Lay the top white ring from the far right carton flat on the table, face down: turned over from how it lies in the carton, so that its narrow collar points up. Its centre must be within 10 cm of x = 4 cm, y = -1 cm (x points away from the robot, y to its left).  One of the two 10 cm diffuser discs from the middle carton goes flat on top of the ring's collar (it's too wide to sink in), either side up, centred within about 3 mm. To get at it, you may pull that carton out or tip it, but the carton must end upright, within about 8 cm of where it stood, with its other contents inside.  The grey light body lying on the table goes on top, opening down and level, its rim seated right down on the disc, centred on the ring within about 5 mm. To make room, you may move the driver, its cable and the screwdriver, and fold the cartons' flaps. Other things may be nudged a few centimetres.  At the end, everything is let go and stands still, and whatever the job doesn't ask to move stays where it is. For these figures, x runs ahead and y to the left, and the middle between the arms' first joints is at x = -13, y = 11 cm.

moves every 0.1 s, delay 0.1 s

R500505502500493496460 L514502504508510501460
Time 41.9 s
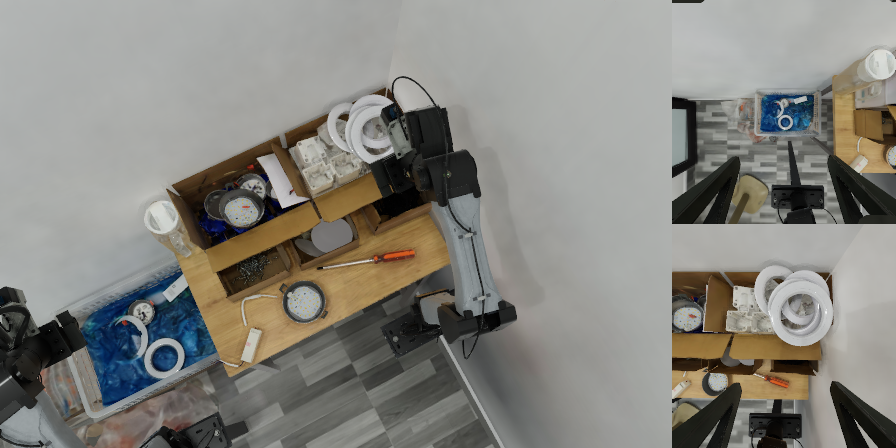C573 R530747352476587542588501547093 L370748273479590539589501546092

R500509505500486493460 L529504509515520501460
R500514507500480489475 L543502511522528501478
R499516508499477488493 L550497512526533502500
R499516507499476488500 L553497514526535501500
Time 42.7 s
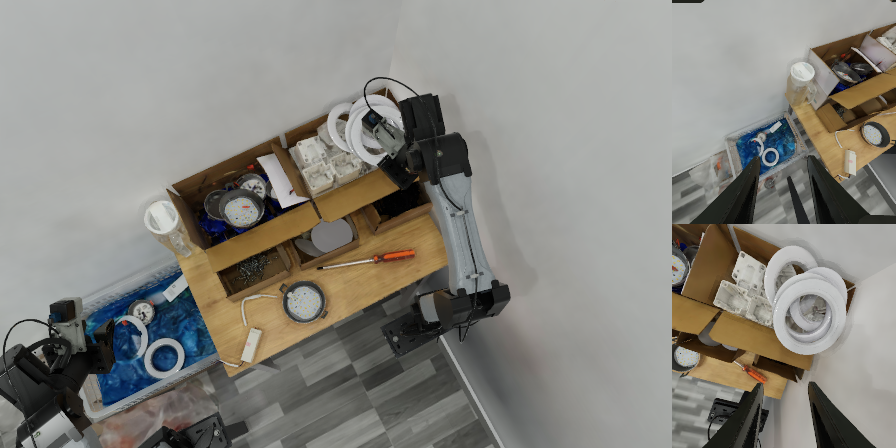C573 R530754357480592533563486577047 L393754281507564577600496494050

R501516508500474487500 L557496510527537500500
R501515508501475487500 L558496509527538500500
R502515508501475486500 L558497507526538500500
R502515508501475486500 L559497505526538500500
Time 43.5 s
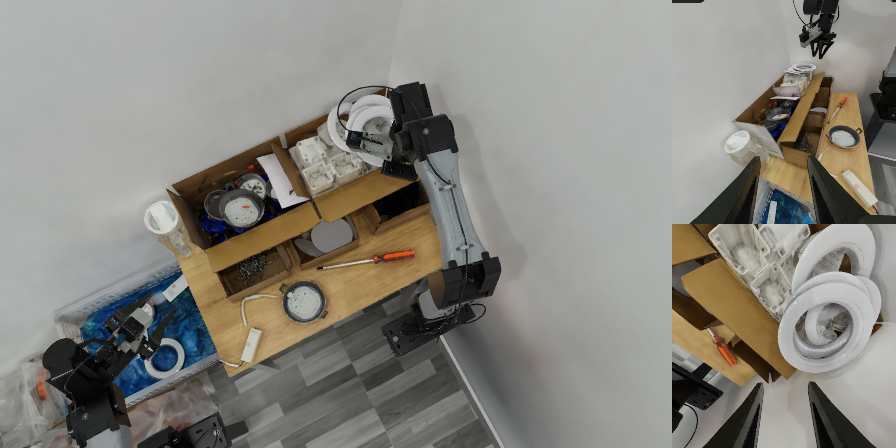C573 R531763362489597523516479596047 L424754289562518576570531436050

R500515509501474486500 L552509498516536497500
R500515508501474486500 L550511498514535497500
R500518508500474485500 L548512497512534498500
R500514506500481489500 L533510494504524497500
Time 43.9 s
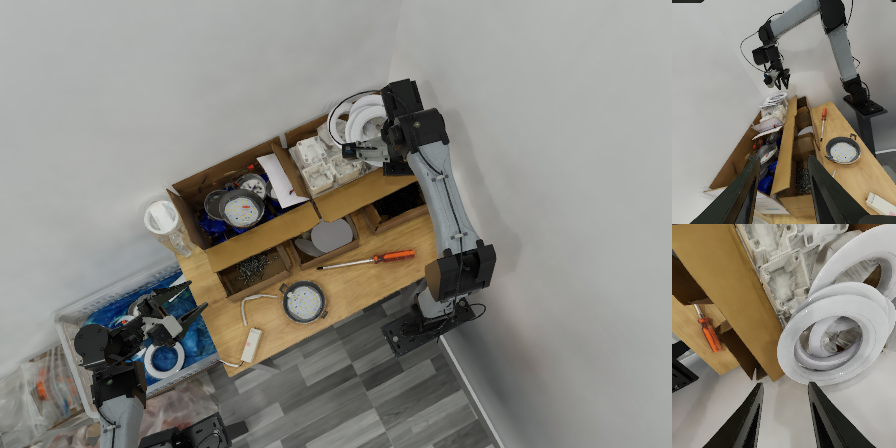C573 R531767366495597522489478597047 L440755291586502552543554427050

R501509503500488493500 L517509493495514497500
R501505501500493496500 L507504492494507498500
R500504501500496497500 L505500494496505499500
R499504501500497498500 L504500495497504499500
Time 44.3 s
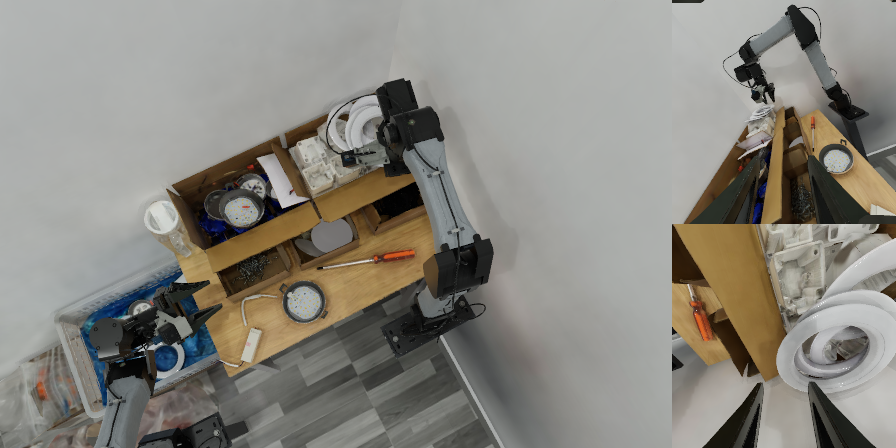C573 R531768366497598522480478595047 L443757291590501543537551422050

R499504501 L504499496498503499500
R499504500 L503499496499503499500
R499504500 L503499496
R499503500 L503501497498503500500
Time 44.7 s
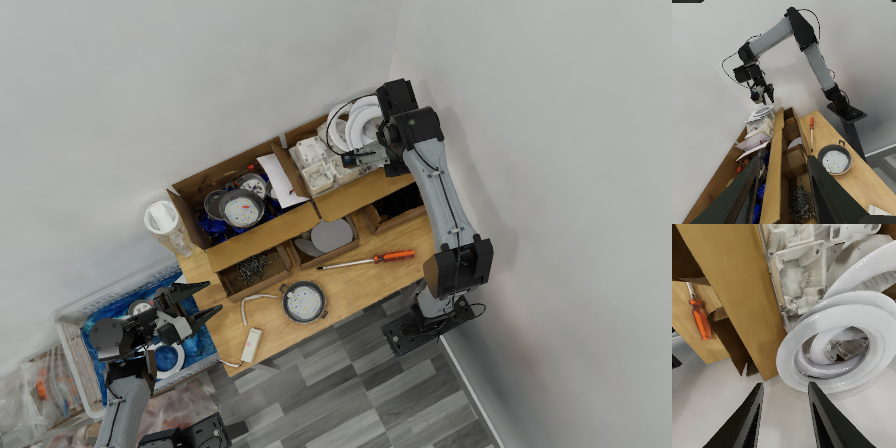C573 R531768366497598522479478595047 L443757290590500543537551422050

R499503500 L503501497498502500500
R499503500 L503499497
R499503500 L503497497
R499503500 L503497497
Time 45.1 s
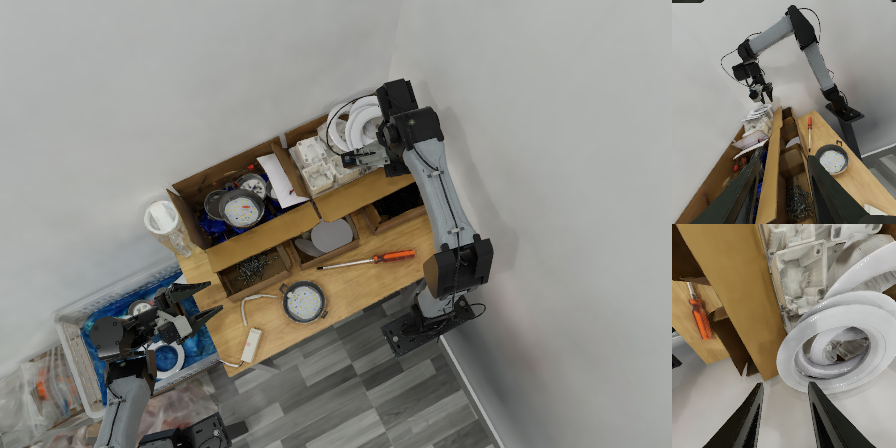C573 R531768366497598522479478595047 L443758290590501543537548421050

R499503500 L503497497
R499502500 L503497497
L503497497
L502497497
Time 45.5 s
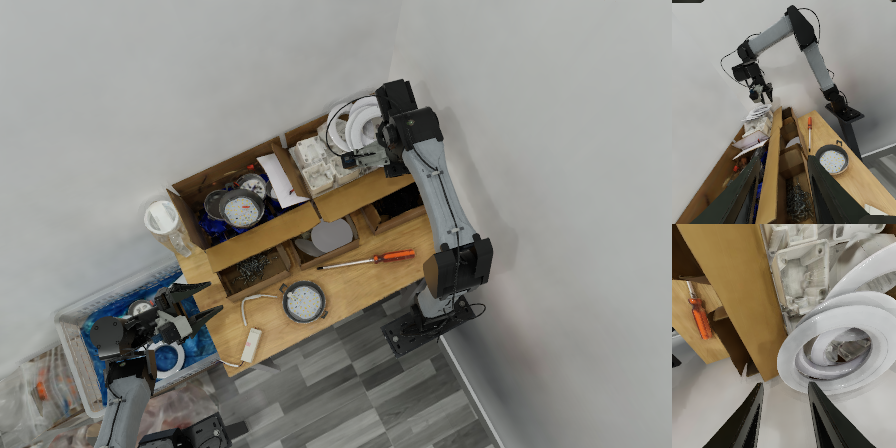C573 R531769366498598522478479595047 L444758290591501542536549421050

L502497497
L501497498
L501497498
L501497498
L501497498
L501497498
L501498499
L501498499
L501498499
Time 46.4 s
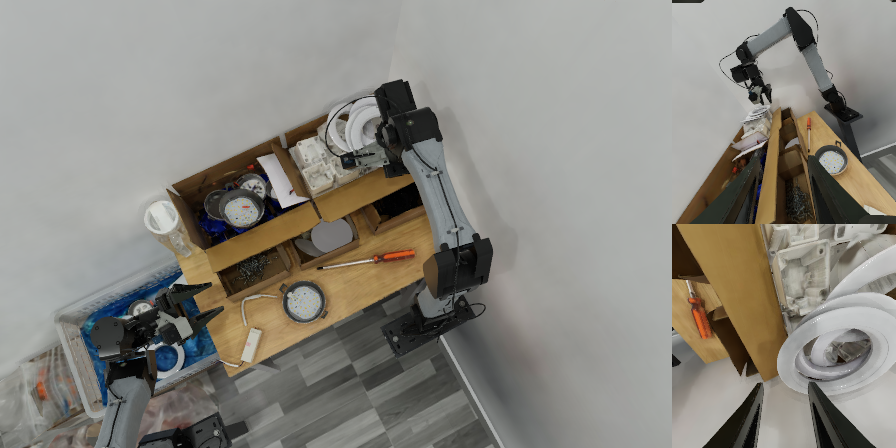C573 R531769366498598522477479595047 L444758290591501541536549420050

L500498499
R499507502500500499500 L500498499
R498512503500500498500 L500498499
R498513501 L500498499
R499511501 L500498499
R500509502500501499500
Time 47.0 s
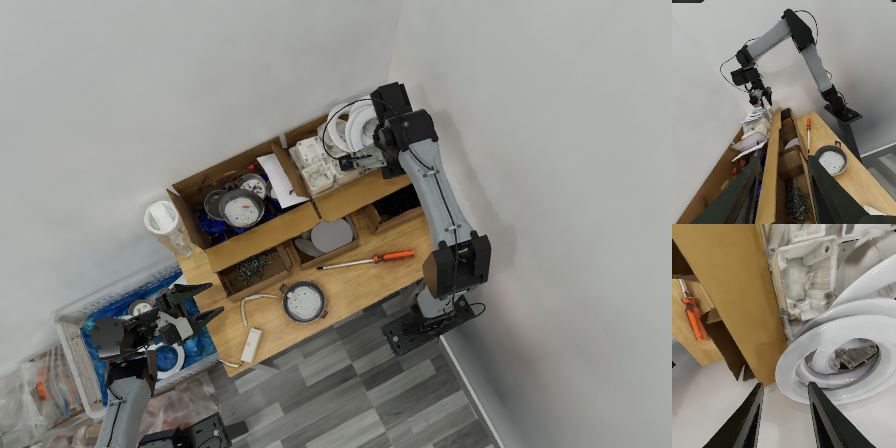C573 R530773367500598522476479595047 L444757289591501541535549420050

R500509502
R500507501
R500506500
R499506501
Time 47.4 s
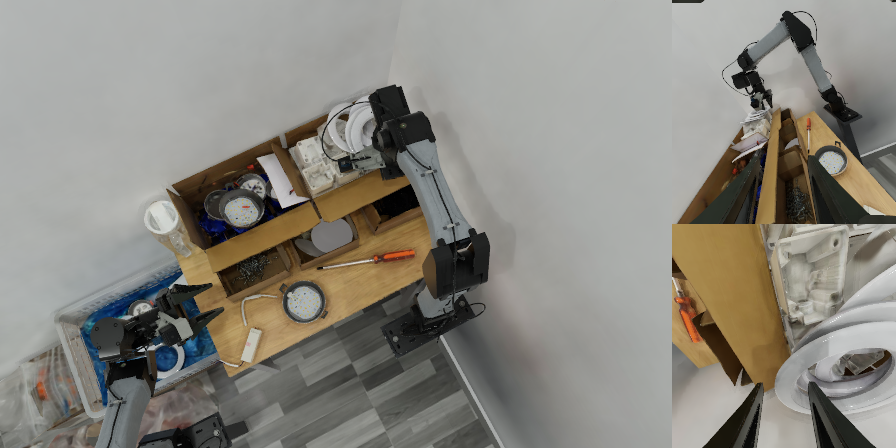C573 R530775368500598522476479595047 L444757289591501541535549420050

R499508501
R500505501
R500503500
hold
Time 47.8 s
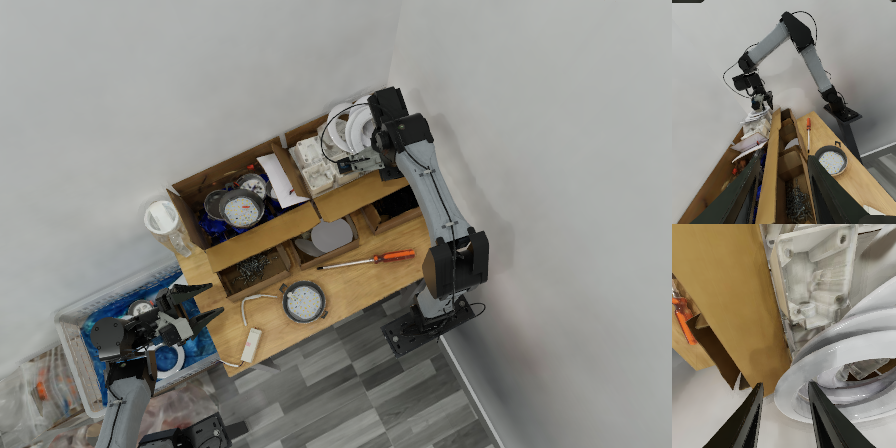C573 R530777368500598522475479595047 L444757289591501541535549420050

hold
R501500500500502500493
R501500500500502500493
R500500500500502500486
R500500500500502500486
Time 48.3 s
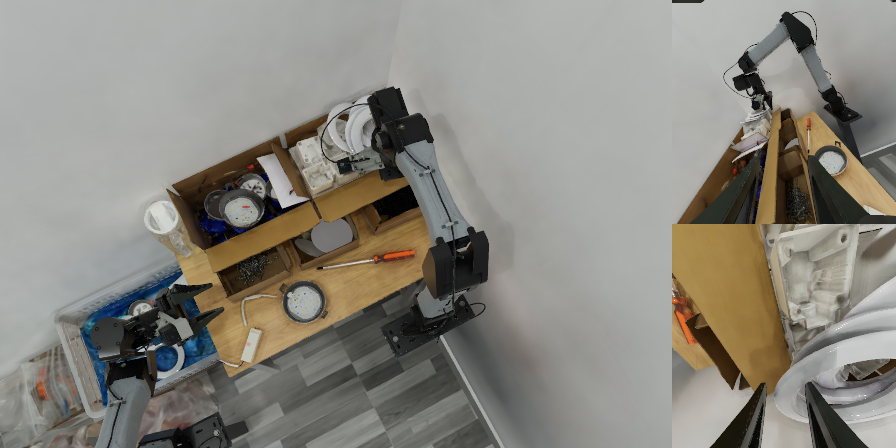C573 R530777368501598522475479594036 L444757289591501541535549420050

R500500500500502500486
R500500500500502500486
R500500500500502500486
R500500500500502501487
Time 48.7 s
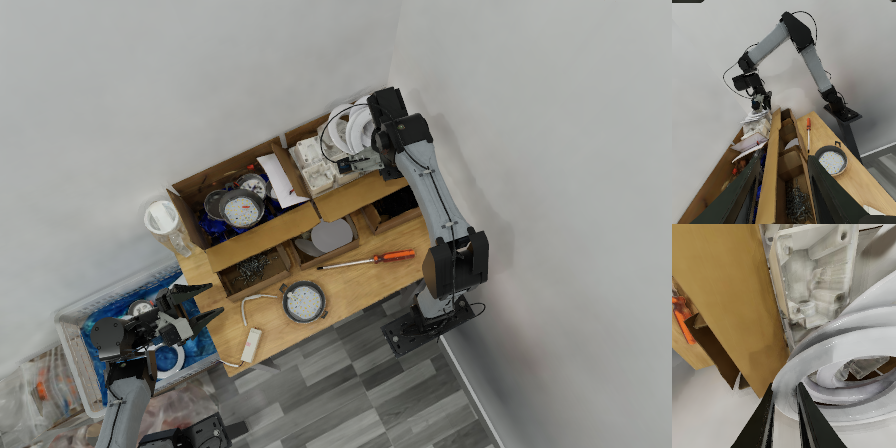C573 R530777368501597523475478595023 L444757289591501541535549420050

R500500499500501501493
R500500499500501501493
R500500499500501501493
hold
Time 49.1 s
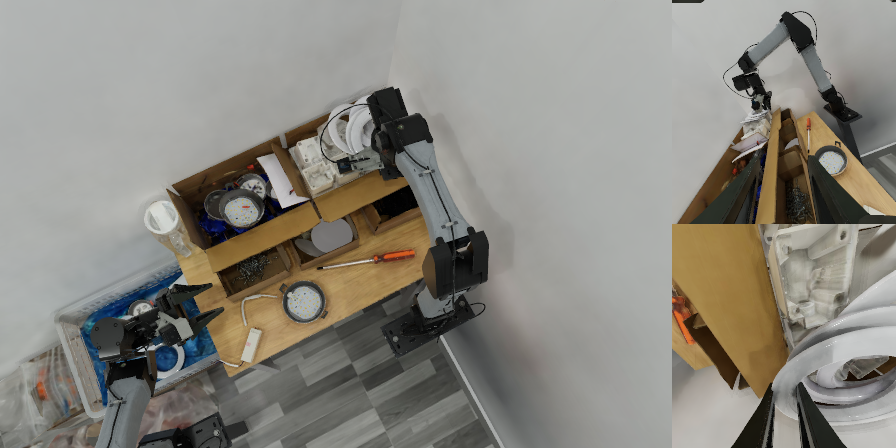C573 R530777368501597523475478594023 L444757289591501541535549420050

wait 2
R500491495 L520500511
R500482490500502501490 L540500521
R492470485502505509490 L533500522
R482459483506508518490 L513502520500495500500
R469448481510511529490 L500503515500494500500
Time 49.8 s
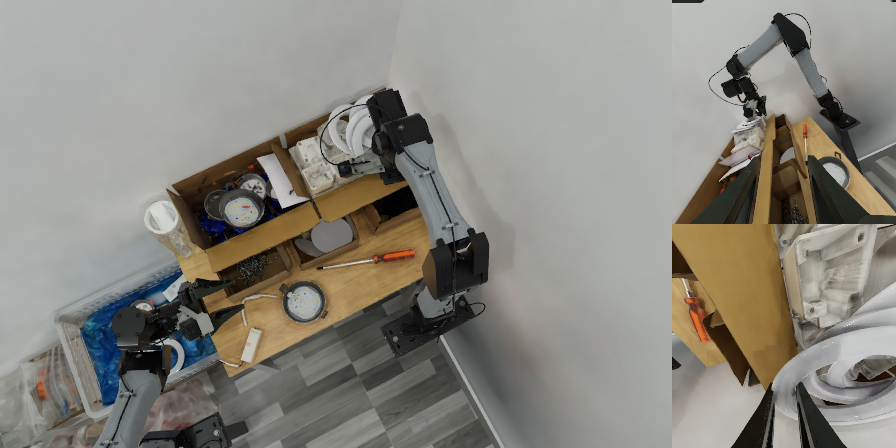C573 R530775364500598520479481596023 L454757292593501537531550419050

R460443476510513537490 L500503510499496500500
R454448470506513542490 L500502508
R452458463500512545490 L500502507
R450468456493509545490 L500502506
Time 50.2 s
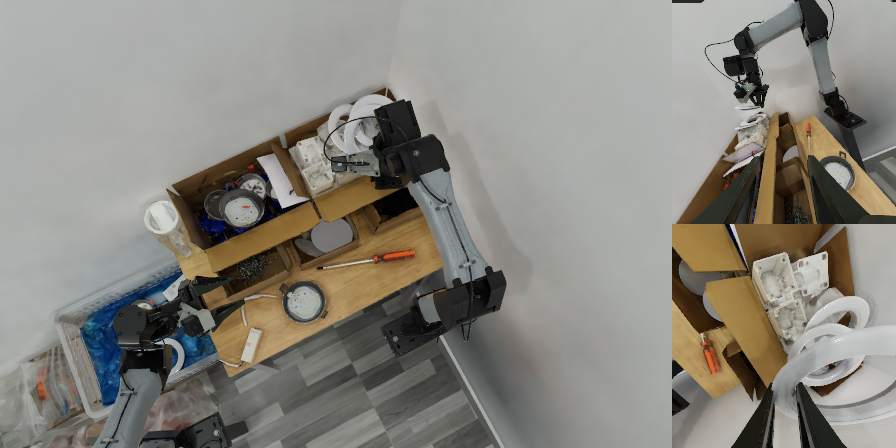C573 R519761357469589534501465594023 L454757293592501539533550420050

R449470453489506545490 L501502506
R448471450484502545490 L501502506
R449471447480499544490 L501502506
R450473444476495542490 L501502506
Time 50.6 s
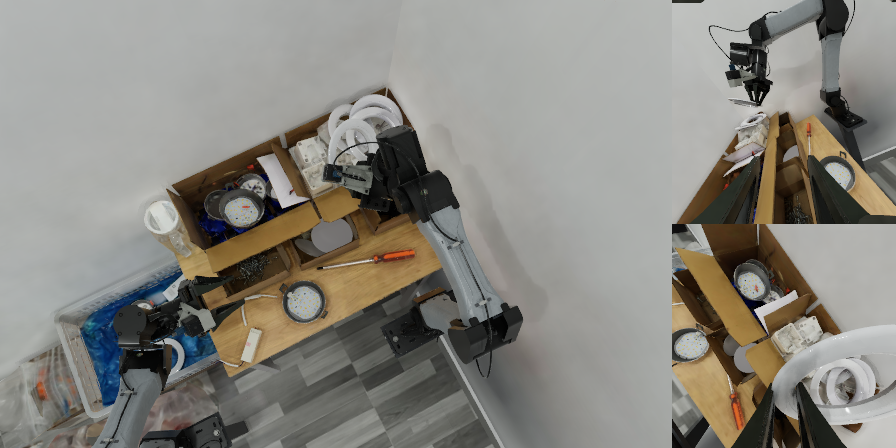C573 R503755345436570531518475595023 L454757293592501539533550420050

R451475442472492539490 L501502506
R453478441469488535490 L500502505
R455480440466485532490 L500502503
R457484439464481527490
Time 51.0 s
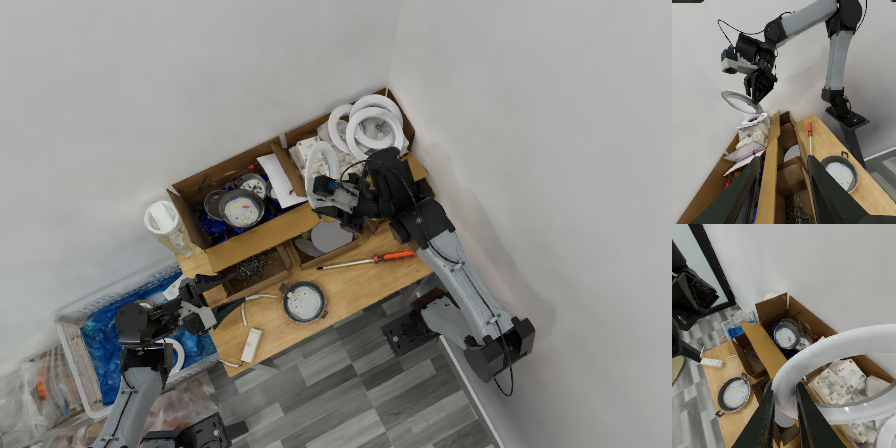C573 R486750330411544511512501599023 L454757294592501540534550420050

R460488438463478523490
R462491438462474517490
R464495438462471512490
R464498440463468506490
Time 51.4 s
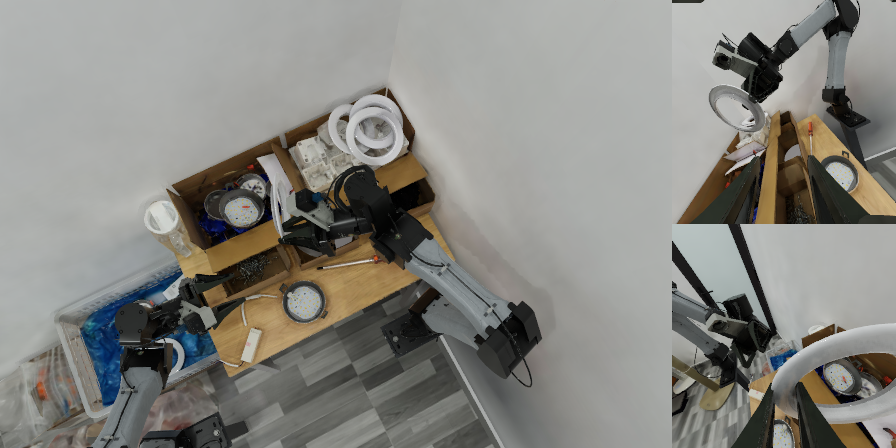C573 R469747313404517478482526595023 L454758294592501540534550420050

R465502442464467501490
R479502460472476496490
R494504478480486492490
R503499491489494495490
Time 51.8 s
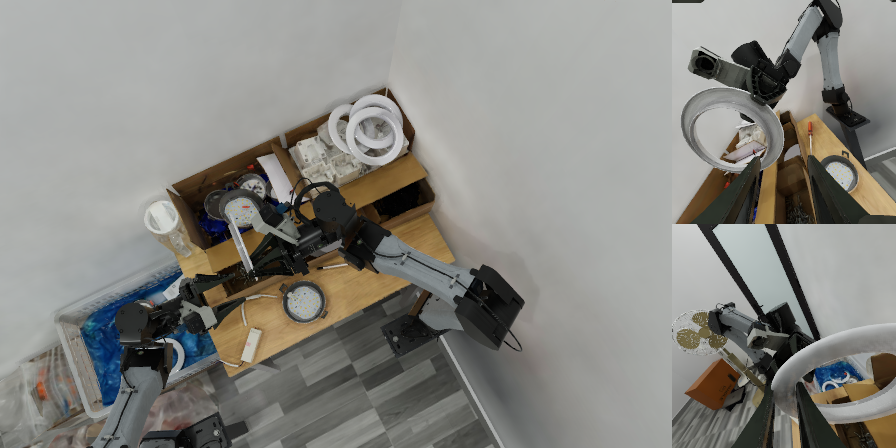C573 R459749299413505451460550577023 L454758294592502540534549420050

R503494494495496499490
R503495495498497499490
R502496496
R502495496
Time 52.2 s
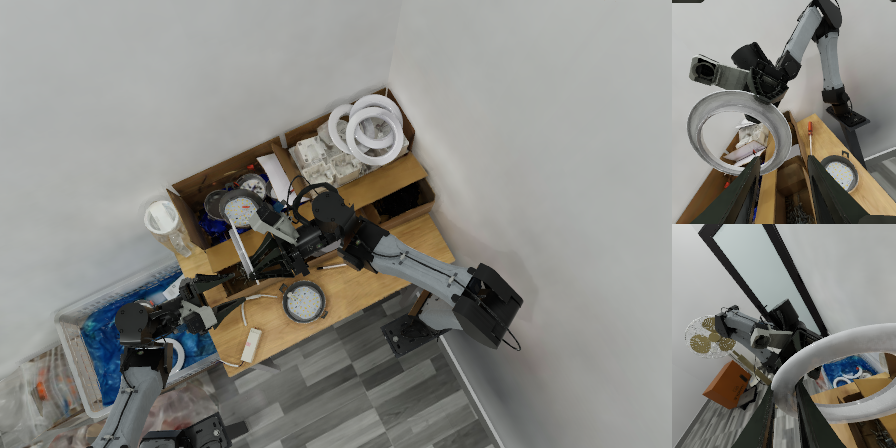C573 R460749299414505450460554574023 L454758294592502540534549420050

R502493496
R502493497
R502493497
R502493497
R502493497
R502493497
R501493497
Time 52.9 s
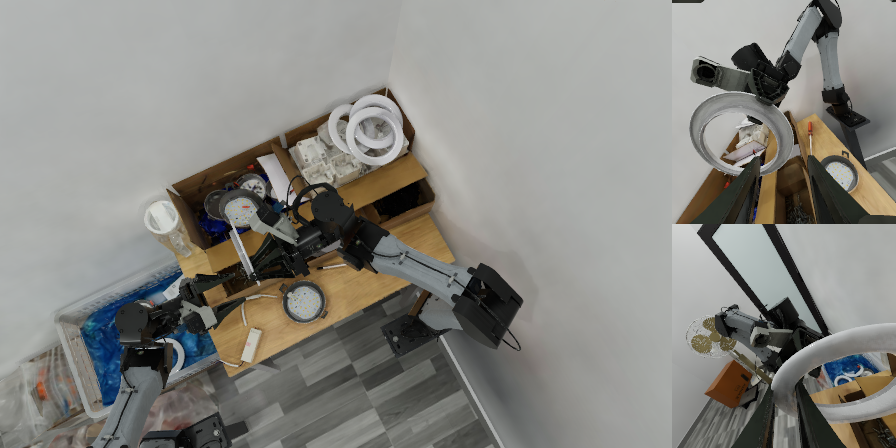C573 R460749298414505449459554574023 L454758294592502540534549420050

R501492498
R501493499
R500493499
R500493499
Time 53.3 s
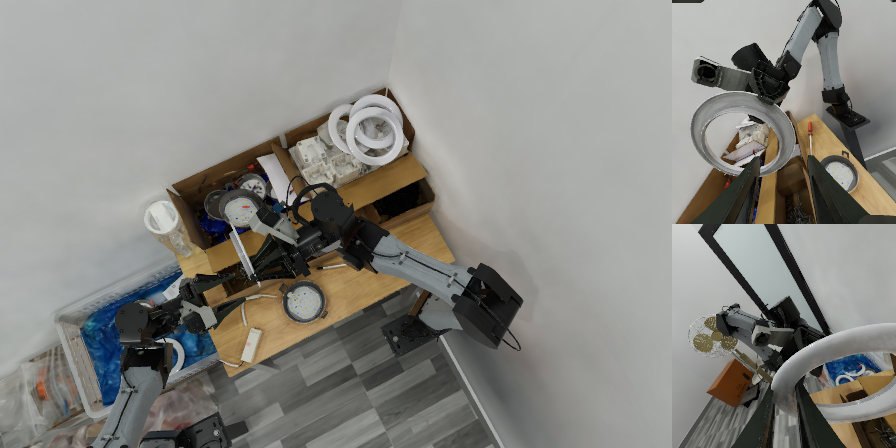C573 R460749298415505448459554573023 L454758294592502540534549420050

R500493500
R500493500
R500492499
R500492499
R500493500
R500492500
R500493500
R500492500 L507501503501500499500
R500492500 L512502505
R500492500 L514502507500499498500
R500492500 L511501507500498497500
R500492500 L509500507500498497500
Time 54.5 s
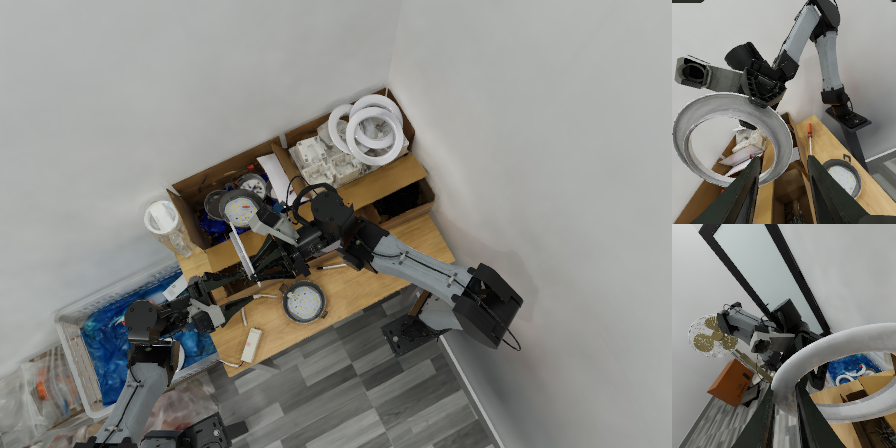C573 R460749298415505448459555573023 L459759295592500539533551421050

R500493500 L507501506498498498500
R500494500 L506500506
R500496500 L506498506
R500496500 L506500506
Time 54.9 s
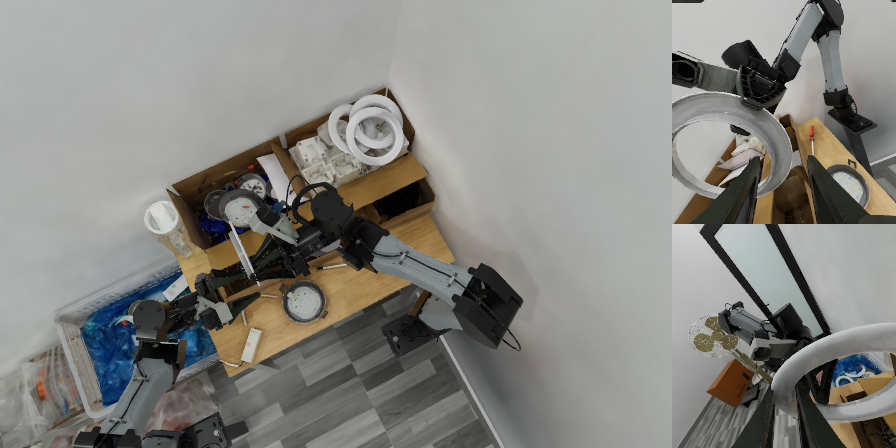C573 R460748298415505448458554573023 L462759297592499539535551421050

R500496500 L505501504
R500496499 L502500503
R501497499 L500499502
R501497500
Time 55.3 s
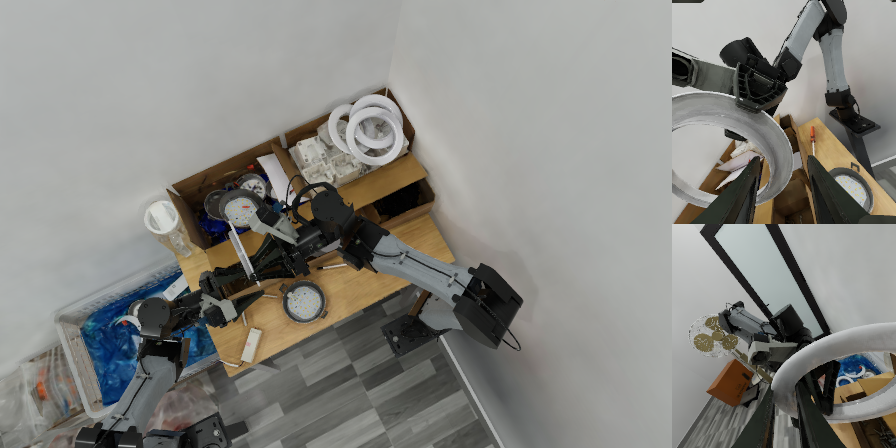C573 R460748298415505448458554573023 L463759298592499540535550421050

R501497500
R501497499
R500497500
R500497500
R501497500
R501498500
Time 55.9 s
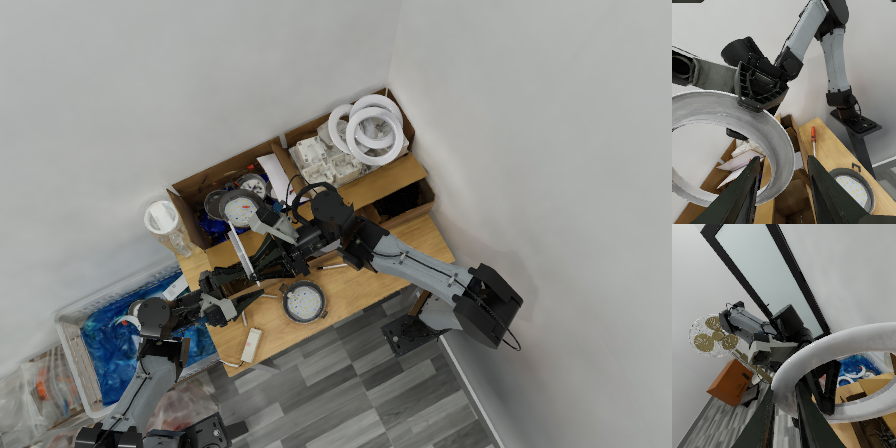C573 R460748298415505448458554573023 L463759298591499540536550421050

R500498500
R500498500
R501498500
R501498500
R501498500
R501498500
R501498500
R500498500
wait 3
L500500500500500500494
L500500500501500500494
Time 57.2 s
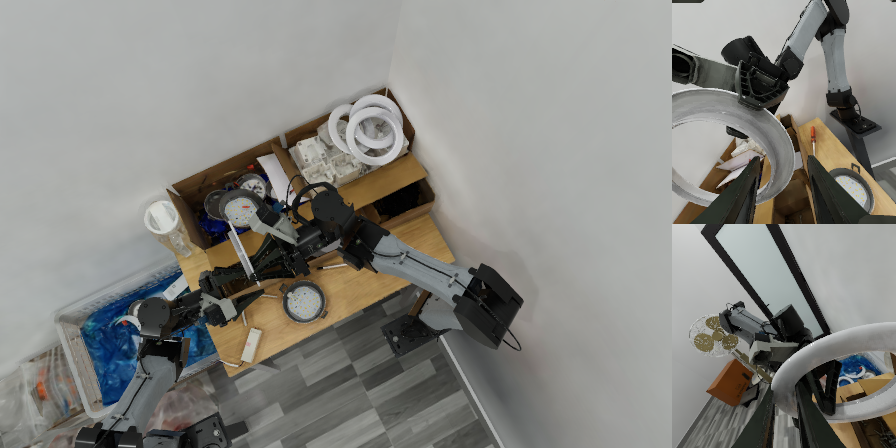C573 R460747298415505448458553573023 L463759298591499540536549421048

L500500500500500500488
L500500500501500500488
L500500499501500500488
L501501498500501500488
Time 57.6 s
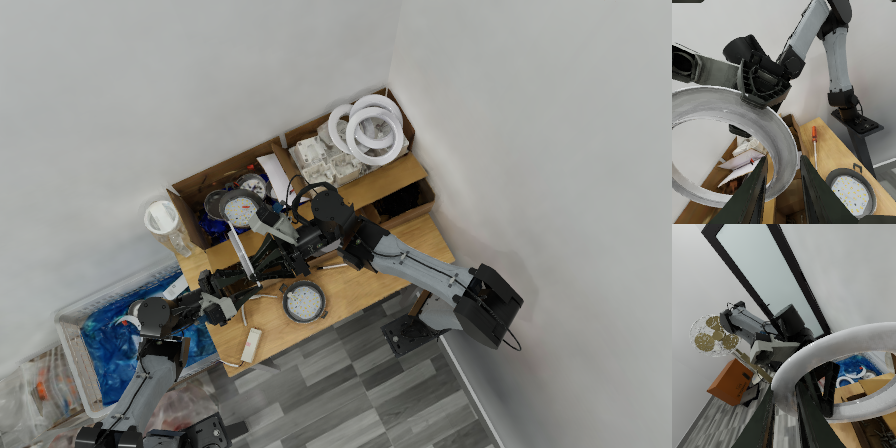C573 R460747298415504447457553573023 L463758299591499542537550422032

L501502498500501500488
L501502497500502500488
L501502497500502500494
L501503497499502500494
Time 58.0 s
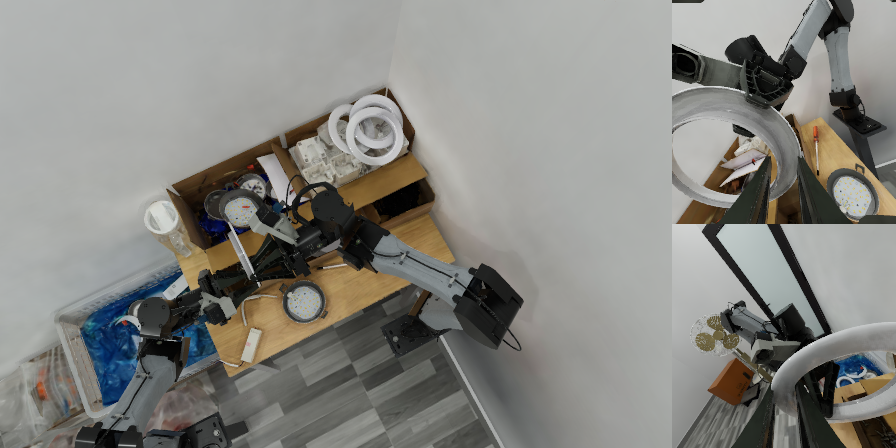C573 R460747298415504447457554573023 L463758299591498542537550422028

L501502497499502500494
L501502497499502500504
L501502497
L501502497
L501502497
L501502497
L501502497
L501502497
L501502497
L501502497
L501502497
L501502497
L501502497
L501502497
L501502497
L501502497
L501502498
L501502498
L501502498
L501502498
L501502498
L501502498
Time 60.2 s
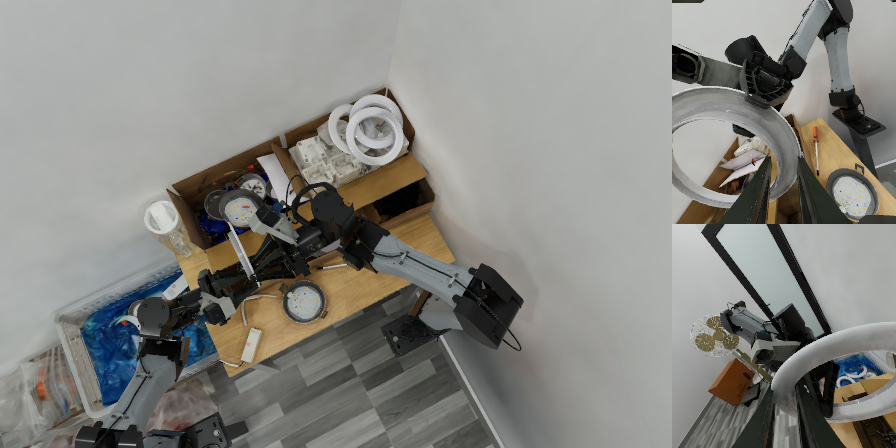C573 R460747298415504447458554573023 L462758299591498542537550422028

L501502498
L501502498
L501502498
R500500500500500501523 L501502498
R500500500500500501523 L501502498
R501502500499500499515
R501507499496499496500 L497495508503494500500
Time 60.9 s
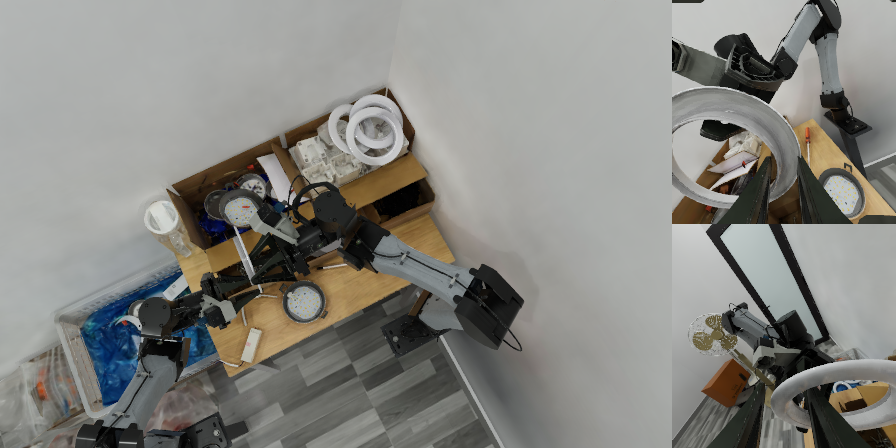C573 R460745298414503448456549575044 L464760296593500536532547418028

R501507499496499496500 L496494509503493500500
R501508499496499495500 L496495509503494500500
R517507508496499495500 L496494509504494500500
R533507518496500495500 L496494508504494500500
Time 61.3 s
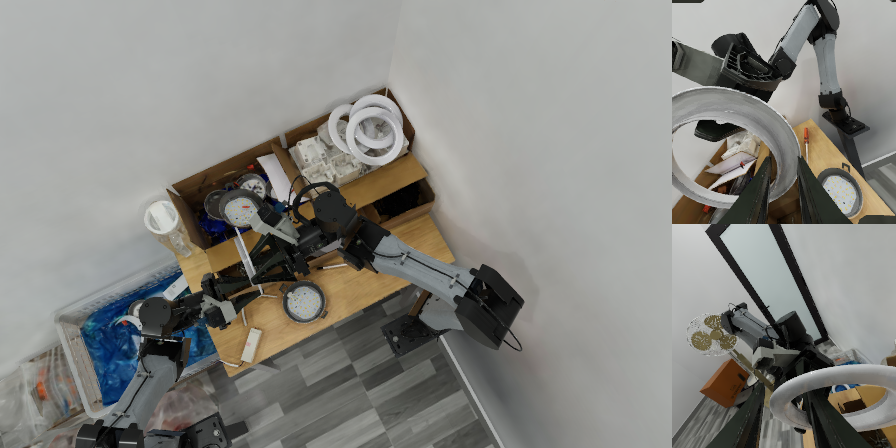C573 R461745299414503450458549576045 L464760296593500536531547418028

R544508524496507494500 L496494508503494500500
R548514522496512491500 L496494508503494500500
R547521522497518487500 L503498506499493502500
R544523525499523485500 L510501503495493503500
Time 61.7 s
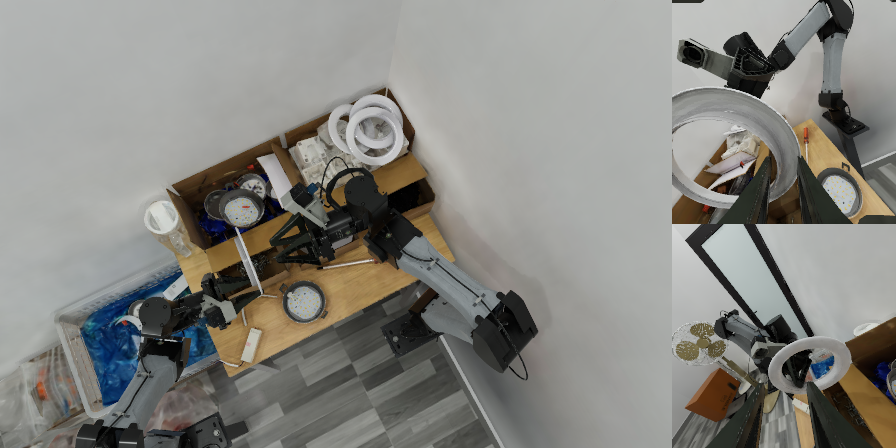C573 R476744309406510467476553581045 L464762296594502535531543415028

R541521530503526484500 L521502498492491507500
R540515534507528484500 L528502495490489510500
R540516535509527481500 L533501497491489515500
R540522534508526478500 L533498503493488518500
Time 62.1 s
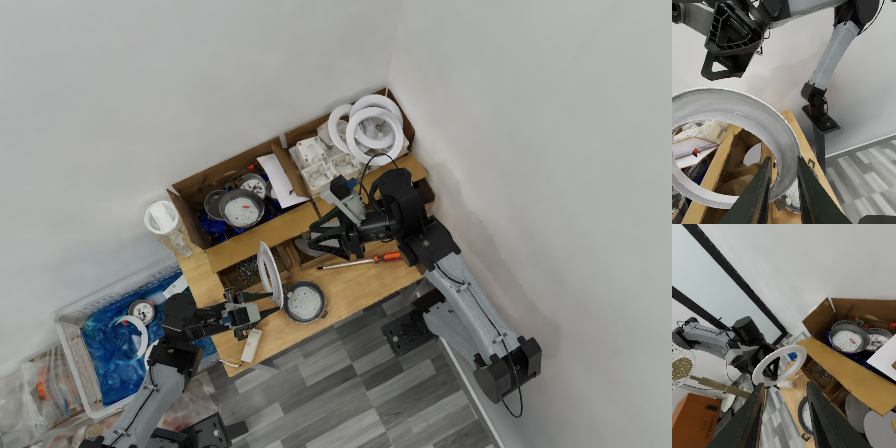C573 R492749318404529498514552584045 L476773288593523529526519405027

R540529532507524474500 L532497508495489522500
R542533531505523472500 L531499510496490525500
R544536529503521470500 L530506515498493529500
R545538528502520468500 L529515519498496532500
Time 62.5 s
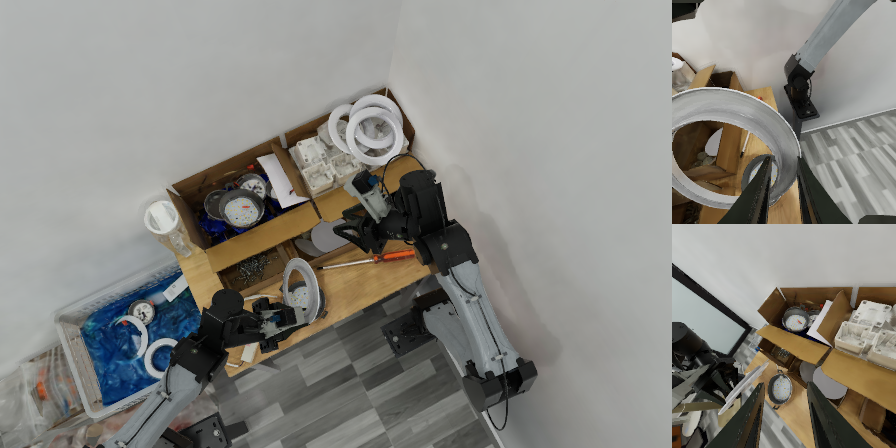C573 R506756327419554524548537580045 L489779282582554520521503402027

R546539527499518466500 L527522522500499534500
R548542527496517464500 L527522524503503534500
R550543527493516463500 L526522525505507533500
R551543525491514462500 L526522525506510533500
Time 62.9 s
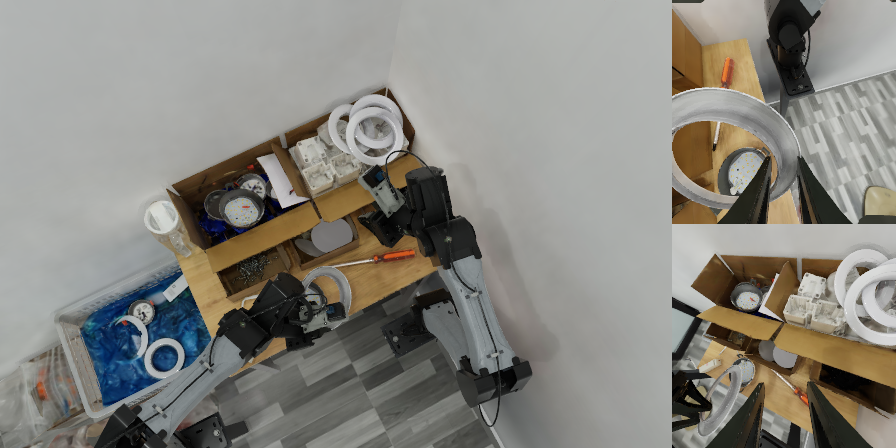C573 R520765334448577537570513570045 L499793281555584502514494401027

R537531516492510473500 L526522524508513533500
R522520507494506485500 L526522524509516533500
R511513500495504494500 L522524524510515527500
R504509497495503498500 L519527526511514522500
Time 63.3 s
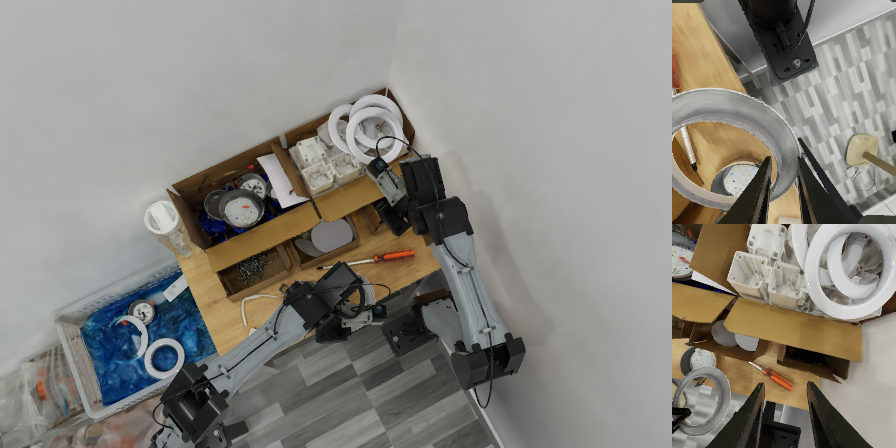C573 R528771340470588538576498565045 L508804281521597490500490401027

R501509495494503500500 L509529525511510514500
R500508495494502501500 L505531524511507507500
R500508495494502501500 L500526521510504504500
R499508494494502502500 L497525517508503503500
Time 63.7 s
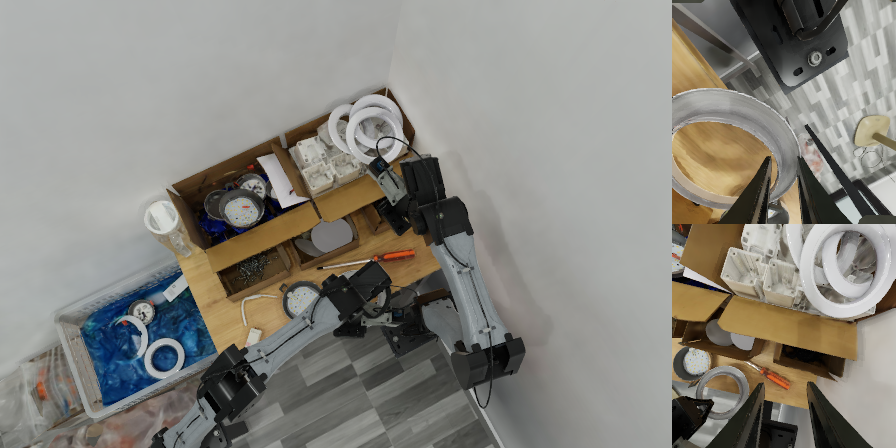C573 R529771340472588538576497565045 L512815285511599493494494400027

R499508494493502502500 L494526512506502504500
R499509494493502502500 L493525510505502505500
R499508494493502502500 L492516510505502505500
R498509494493502502500 L494508511505502504500
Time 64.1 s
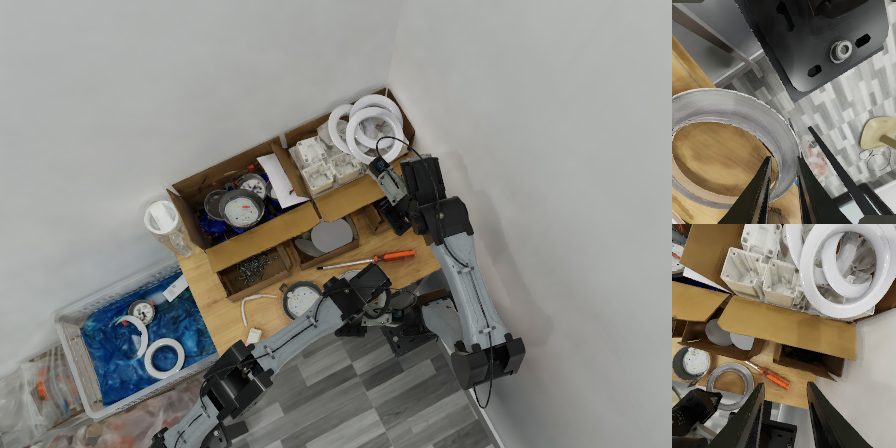C573 R529771340472588538576496565045 L512822285510599493494494400027

R498509494493502502500 L494504511505502503500
R499509494493502502500 L494504511505502503500
R499509494493502502500 L494504511505502503500
R498509494493502502500 L495504511505502503500
R498509494493502502500 L494504511505502503500
R498509494493502502500 L495504509505501503500
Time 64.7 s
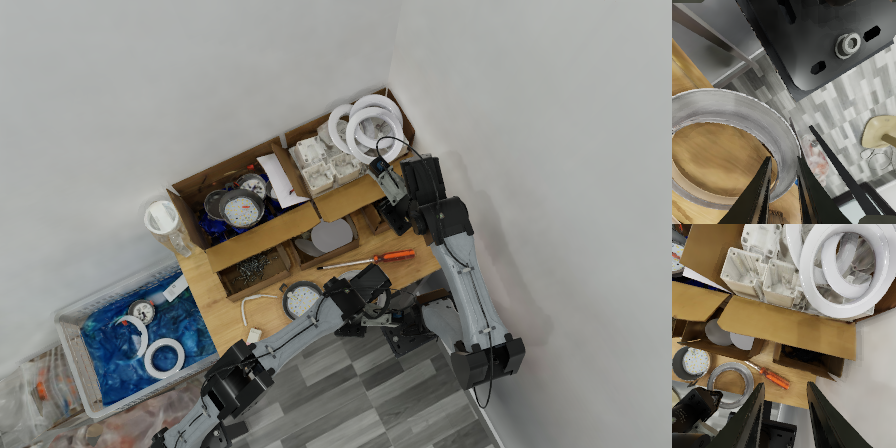C573 R529770340472588538576496565045 L511822286510599494492495400027

R498509494493503502500 L496503508504501502500
R498509494493503502500 L496503508504501503500
R499508495494503502500 L495503508504501503500
R499508496494503502500 L495503509504501502500
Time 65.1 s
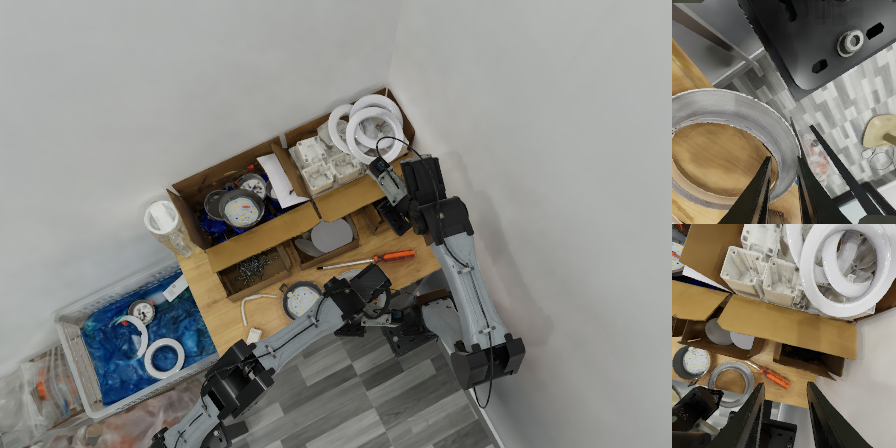C573 R529771340472588538576497565045 L511822286510599494492495400027

R499509496494503502500 L495503509504501502500
R499508495494502502500 L495503508504501503500
R499508495494502502500 L496503508504501503500
R498508495494502502500 L496503508504500503500
R498508495494502502500 L495503509504500502500
R498508495494502502500 L495503509504500503500
R498508496494502502500 L495503509504500503500
R498508496494502502500 L495503508504500503500
R498507496495502502500 L495503509504500502500
R498506496495502502500 L495503509504500502500
R498506496496502502500 L495503508504501503500
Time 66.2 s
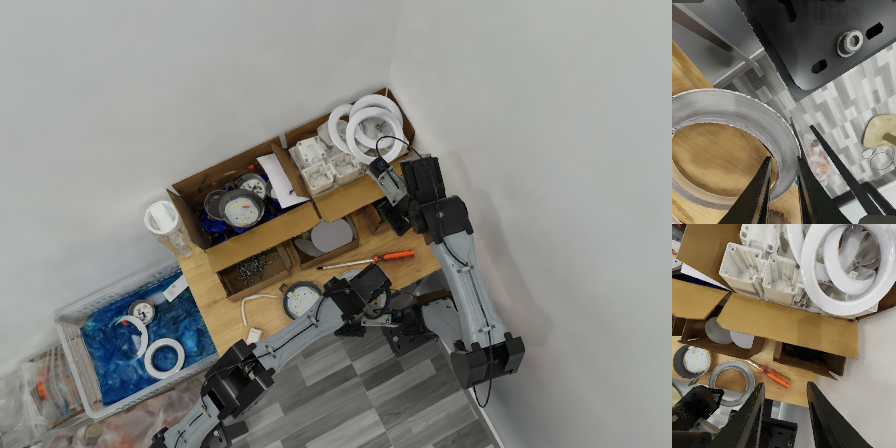C573 R529771339472589537576497565045 L512822286510599494492495400027

R498506497496502502500 L495503508504501503500
R498506497496502502500 L495503508504500503500
R498506497496502502500 L495503509504500503528
R498506497496502502500 L495503509504500503528
R498506497496502502500 L494503511505500503517
R498506497496502502500 L492503515506499503500
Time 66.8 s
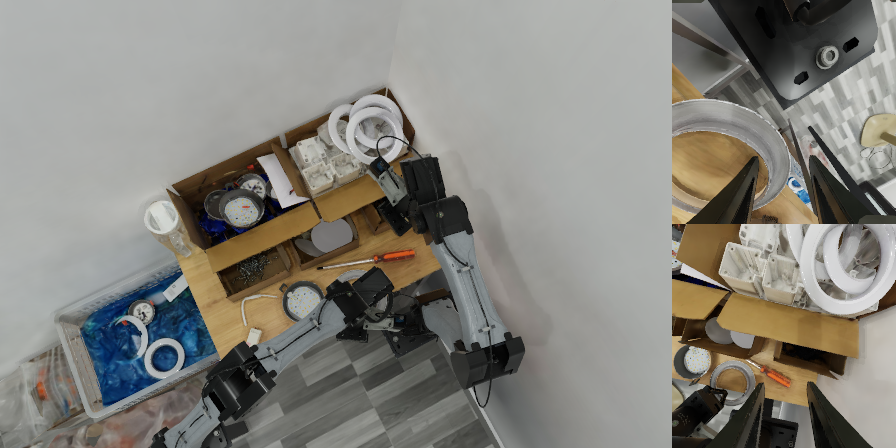C573 R529771339472589537577498564045 L513822283511599492490493401054

R498506497496501501500 L491503515506499503500
R499505497497500501500 L491503516506499504500
R499505497 L490502516506499504500
R499504497 L490502516506499504500
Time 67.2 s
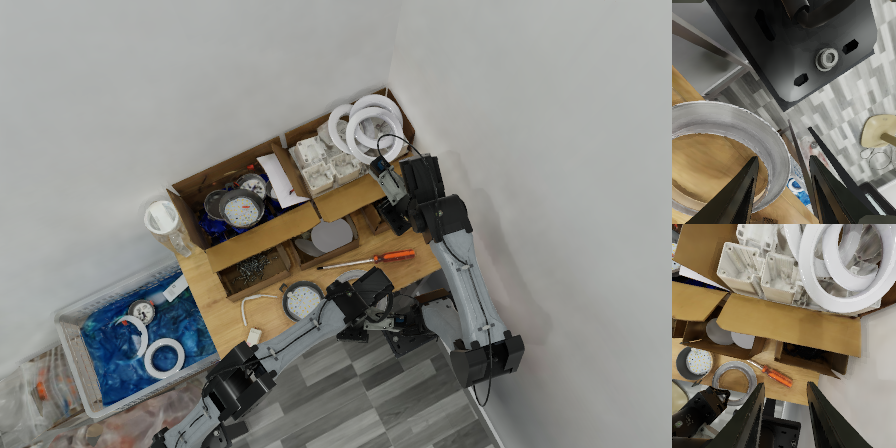C573 R529772339472589536578499563045 L513822283511599492490493401054

R499504497 L491488515506499504500
R499504497 L491474514506499504500
R499504497 L494460515508498503500
R499504497 L501450517510497500500
R499504497 L502447519515489498500
